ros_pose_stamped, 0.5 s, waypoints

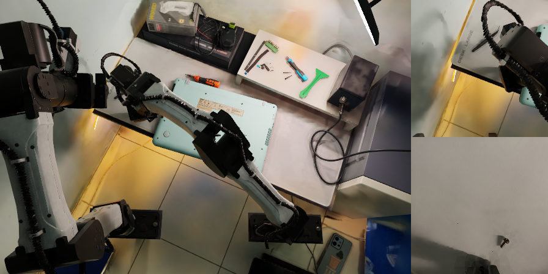R 338 200 14, 14 17 -98, 32 -94 -12, 10. L 269 275 313, 46 0 -89, 0 -100 0, 94. Camera -15 10 892, 31 0 -95, 3 -100 1
right_pose: {position: {x: 0.3375, y: 0.1999, z: 0.0144}, orientation: {x: -0.981, y: -0.159, z: -0.081, w: 0.075}}
right_gripper: {position: 0.0102}
left_pose: {position: {x: 0.2689, y: 0.2751, z: 0.3134}, orientation: {x: 0.971, y: 0.001, z: 0.238, w: 0.001}}
left_gripper: {position: 0.0940}

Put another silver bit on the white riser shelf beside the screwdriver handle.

right_pose: {position: {x: 0.3385, y: 0.1791, z: 0.0785}, orientation: {x: -0.970, y: -0.203, z: -0.108, w: 0.084}}
right_gripper: {position: 0.0094}
left_pose: {position: {x: 0.2688, y: 0.2749, z: 0.3135}, orientation: {x: 0.971, y: 0.000, z: 0.238, w: 0.001}}
